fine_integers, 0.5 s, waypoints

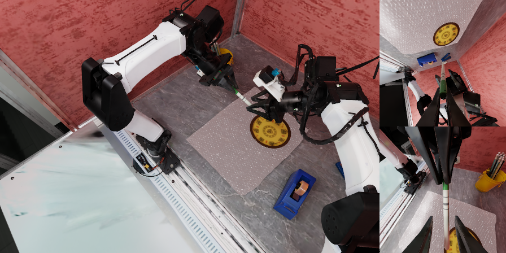R 280 142 222, -31 75 -58, 93 35 -4, 40. L 256 209 256, 33 -70 -64, 93 13 34, 11. Camera -99 -10 738, 31 37 -87, 75 -66 -2
28028,14170,22185,-13050,-18469,-6261,4002,25592,20927,25572,16274,16056,-3614,1114

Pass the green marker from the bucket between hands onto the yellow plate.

27476,16715,20611,-13156,-18483,-6610,3962,25561,20923,25527,16274,16059,-3618,0
